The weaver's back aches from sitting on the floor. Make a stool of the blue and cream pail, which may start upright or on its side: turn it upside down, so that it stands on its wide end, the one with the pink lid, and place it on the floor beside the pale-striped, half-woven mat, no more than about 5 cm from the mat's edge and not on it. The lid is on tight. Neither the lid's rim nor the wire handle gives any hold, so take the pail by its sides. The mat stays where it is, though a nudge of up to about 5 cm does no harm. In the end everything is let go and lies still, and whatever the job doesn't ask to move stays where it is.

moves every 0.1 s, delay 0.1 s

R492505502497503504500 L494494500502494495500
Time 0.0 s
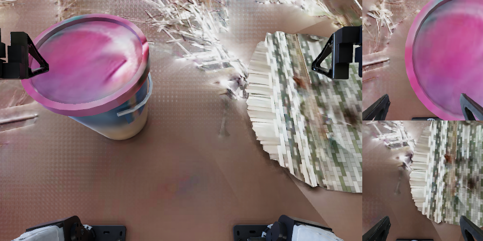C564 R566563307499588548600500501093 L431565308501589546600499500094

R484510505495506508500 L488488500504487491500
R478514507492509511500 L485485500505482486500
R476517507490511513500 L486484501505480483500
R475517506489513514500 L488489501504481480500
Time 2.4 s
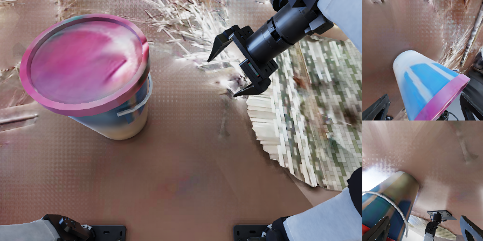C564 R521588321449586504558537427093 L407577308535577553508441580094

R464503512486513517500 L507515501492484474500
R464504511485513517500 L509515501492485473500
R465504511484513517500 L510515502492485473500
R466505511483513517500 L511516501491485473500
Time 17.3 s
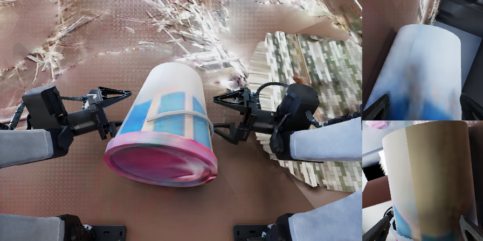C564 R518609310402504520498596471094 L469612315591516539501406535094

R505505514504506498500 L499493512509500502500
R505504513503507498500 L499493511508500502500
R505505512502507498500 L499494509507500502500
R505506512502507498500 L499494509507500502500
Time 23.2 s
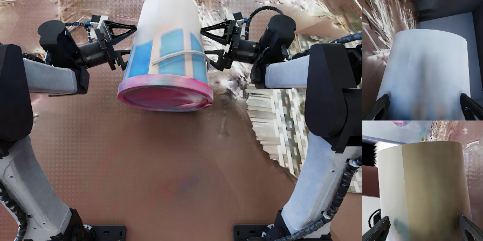C564 R512598359403500525505599517094 L470598361591501542508401485094

R463482492511488500500 L544486487506516500500
R463483490510488500500 L544488485505516500500
R463484487509488500500 L544489483504516500500
R463484485509488500500 L544490481503516500500
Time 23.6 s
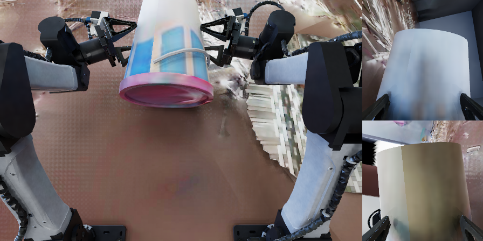C564 R512597362403500525505598519094 L470597363591501542509402483094

R463485484508488500500 L544490480503516500500
R463485484508488500500 L544490480503516500500
R463485484508488500500 L544490480503516500500
R463484484508488500500 L544490480503516500500
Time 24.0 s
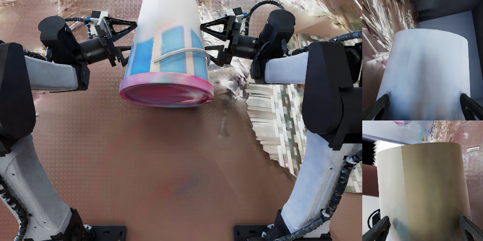C564 R512597362403500525505598519094 L470597363591501542509402483094

R463484484508488501500 L544490480503516500500
R463484484508488501500 L543490480504516500500
R463484484508488501500 L544490480504516500500
R463477477516487499500 L545482473511518502500
R463470471523487498500 L546474466518519505500
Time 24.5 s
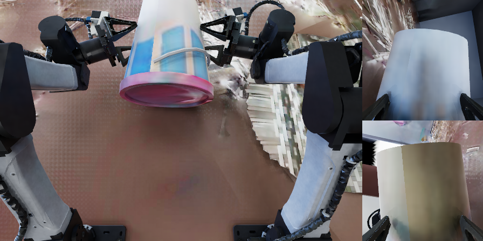C564 R512597362403501525506598519094 L470597363591501542509402483094

R463466456528486497500 L546471452523521507500
R464463443530486497500 L546468438528522508500
R464465447526485497500 L545471443524522507500
R462469456523485498500 L545476450520521505500
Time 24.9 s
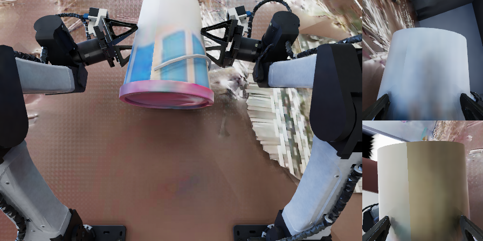C564 R513595356403501525509594532094 L471594358591501541514405472094

R465472452524486498500 L542480447521520506500
R469473441527487497500 L538481435524519507500
R468475446525487497500 L538484440521519506500
R468478457521487498500 L535488451517519505500
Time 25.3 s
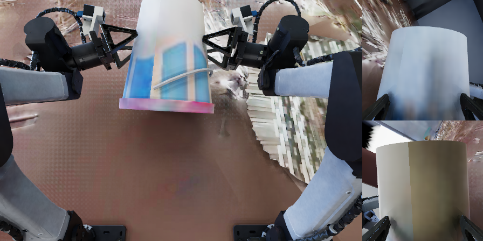C564 R513591348403501525512589545094 L472589349592501539519411458094

R472482456522487498500 L532492450518518505500
R476483446527488497500 L529493440523517506500
R479483439531488496500 L526495433527516507500
R482486441532489496500 L523498435529516508500
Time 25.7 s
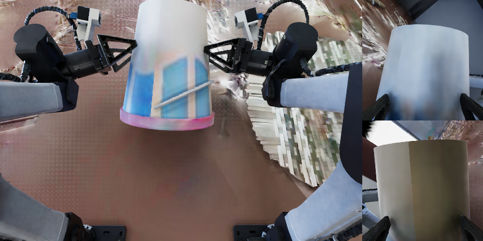C564 R514589339403500524515580558094 L473587340593500538523420444094

R484489446532489496500 L519501441528515508500
R487491450532489496500 L517504445528514508500
R488495455531489496500 L516508451527512508500
R488498460531490496500 L515511456527511507500
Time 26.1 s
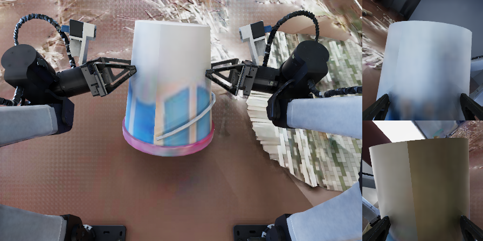C564 R514589326402499521516563576094 L474586326595499532525439425094

R487500462528490496500 L515511460524511507500
R486500463524490497500 L513509464520511506500
R486500466519490497500 L514506468516510505500
R485497472515490498500 L513499476513509503500
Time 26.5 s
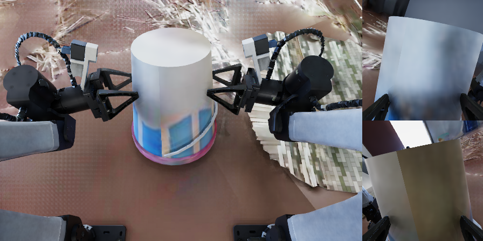C564 R515591319402499518516545588094 L475591317596499527524455414094

R483495472516489498500 L513494479514508503500
R479496470518490498500 L512496481512506502500
R479499470516491498500 L512498480511506502500
R481500472513491498500 L513499480510506502500
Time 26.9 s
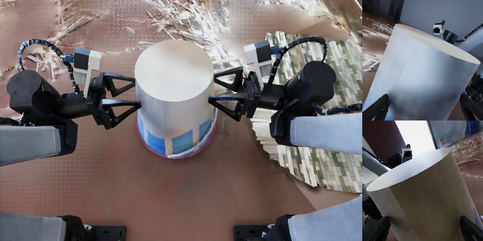C564 R515591316402499518516537591094 L476592314597499525523463410094

R481501473511490498500 L514499479509507502500
R481502472509489498500 L514500478509508502500
R482502472508489499500 L515500478507509502500
R482501474506489499500 L515499479506509502500
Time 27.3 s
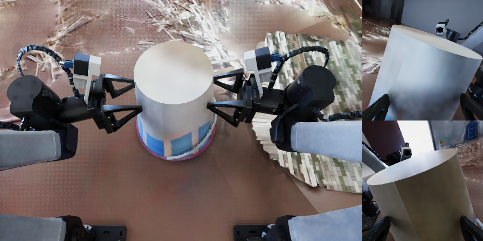C564 R515592314402500519518529594094 L476593312597499526525470408094

R481501476504488499500 L516499480504509501500
R481500477502488499500 L516498481502509501500
R480500477502488499500 L517498482502510501500
R500500500500500500500 L500500500500500500500
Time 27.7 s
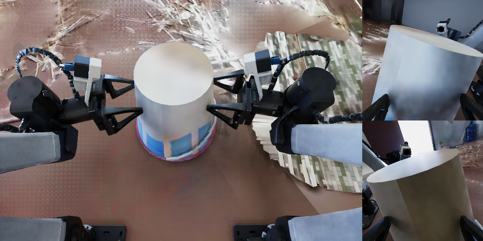C564 R515592313402500519519526595094 L477593312596500527526473407094

hold
hold
R498500499 L502499499
R498501499
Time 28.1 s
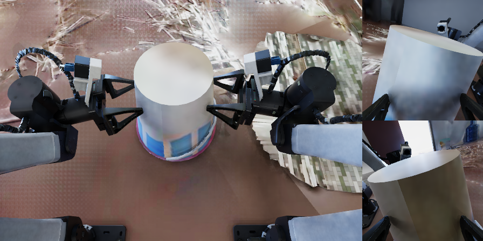C564 R515592313402500519518525595094 L477593312596500527526473407094

L502499499
R498501500
R498502500
R499502500
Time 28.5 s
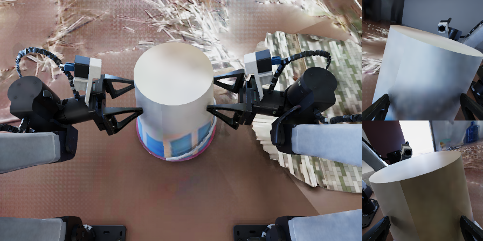C564 R515591313402500519518524595094 L477593312596499527526473407094

R499502500
R499502500
R499502500
R499502500
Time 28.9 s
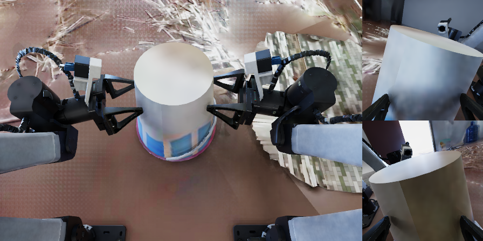C564 R515591313402499519518525595094 L477593312596499527526473407094

R501503501 L505499500502503501500
R504504502 L509498500503505501500
R511504504499502500500 L515497503503507501500
R516503504499504501500 L520498505504509501500
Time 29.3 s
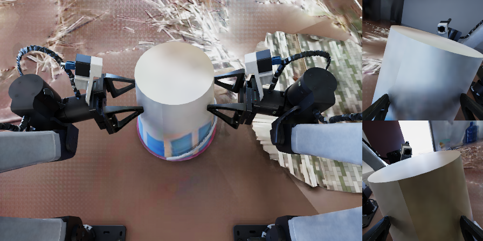C564 R516592314402499520519524595094 L478593313597500525524472407094

R524502504498508501500 L528498509503512500500
R527502503498511501500 L532499511503513500500
R521502501498509500500 L526499507502511500500
R518500499499508500500 L523500504501510500500
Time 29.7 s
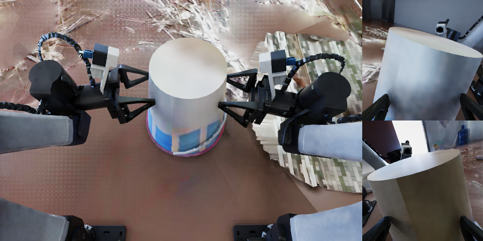C564 R523592316404499527526525593094 L485592318599499517516475405094

R515500499499507500500 L520500503501509500500
R516500499499508500500 L521500504500510500500
R514500499499507500500 L519501503500509500500
R510500499499505500500 L514501500499507500500
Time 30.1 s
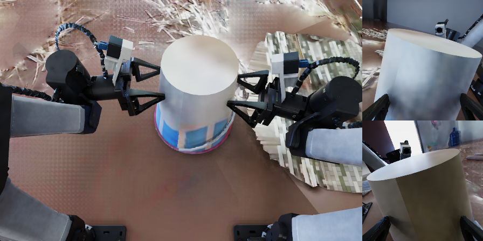C564 R528592316406499534532525591094 L490592321599499510509476403094

R507500498500504500500 L512502498499506500500
R507500498500504500500 L512502498499506501500
R508500498500505500500 L513502499499506501500
R509500498500505500500 L514502499498506501500
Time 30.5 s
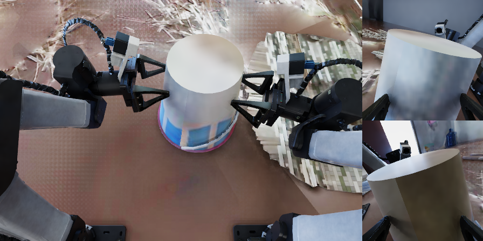C564 R530592316407499537535526590094 L493592322600499507506476403094

R508500499500505500500 L514503499499506500500
R506500499500504500500 L511503498499506500500
R504500498500503500500 L509503497499505500500
R502499498 L507503495499504500500
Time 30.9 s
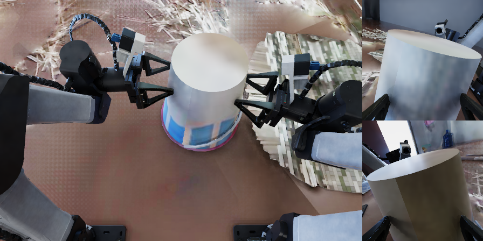C564 R533592317408499539538526589094 L495592324600499504504477403094

R502499498 L506503495499504500500
R502500498 L506503495498504501500
R501499497 L506503494498504501500
R501499497 L506503494498504501500
